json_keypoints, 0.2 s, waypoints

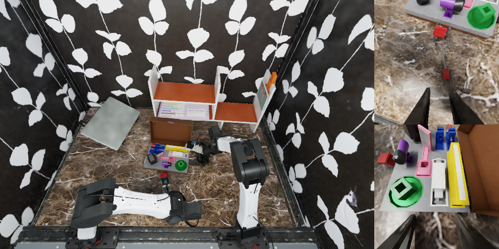R 370 -102 16, 7 72 -70, 100 -10 0, 70. L 140 9 39, 54 19 -82, 26 -96 -5, 35. Camera -131 -64 882, 65 -1 -76, 0 -100 2
{"right": {"points": [362.0, -188.3, 99.4, 325.6, -98.2, 15.9, 415.2, -106.8, 16.1]}, "left": {"points": [75.5, -12.9, 137.3, 147.7, -17.2, 37.6, 133.2, 36.1, 40.1]}}

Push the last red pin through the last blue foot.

{"right": {"points": [362.0, -188.3, 99.3, 325.3, -98.2, 15.7, 415.3, -106.8, 15.9]}, "left": {"points": [76.6, -23.1, 136.0, 159.9, -20.8, 45.3, 141.3, 31.9, 46.7]}}
